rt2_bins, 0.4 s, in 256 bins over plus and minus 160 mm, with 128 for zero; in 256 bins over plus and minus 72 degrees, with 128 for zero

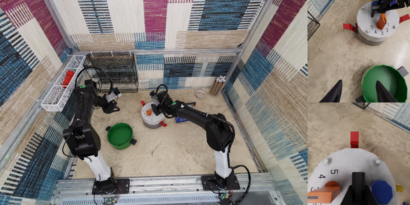R 444 47 139, 57 42 -71, 60 -80 1, 18. L 399 287 222, 29 -54 -79, -88 -47 0, 54. Camera -113 60 882, 63 -1 -78, -3 -100 -1

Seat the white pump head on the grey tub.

0 129 129 128 127 128 141 244 128 128 128 128 128 128 106
